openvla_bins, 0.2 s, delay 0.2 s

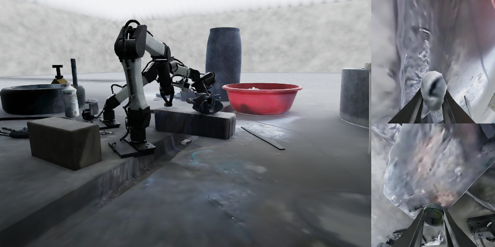R -81 -101 1230, 15 92 37, 13 35 -93, 33. L 156 -77 1521, 45 87 22, 86 -36 -36, 30. Camera 394, -1 -97 -23

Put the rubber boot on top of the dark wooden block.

128 132 128 129 128 128 79 128 128 128 128 128 128 0
